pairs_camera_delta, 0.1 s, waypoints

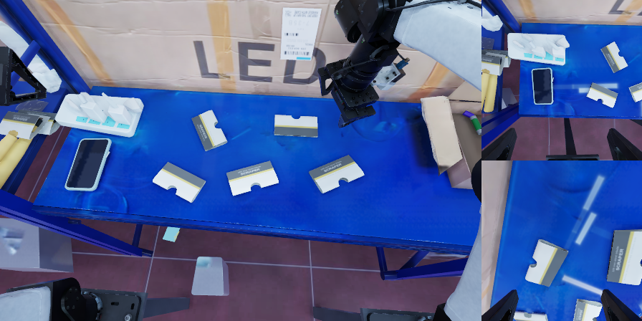R 208 -118 559, -3 36 93, 31 89 -33, 85. L -324 -96 346, 8 2 100, 100 5 -8, 95. Camera 559, -3 -47 -88

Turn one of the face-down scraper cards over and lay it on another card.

R: position x=-26 y=-2 z=+46 rotation rx=-4.3 ry=+10.6 rz=+16.8 grip=-1
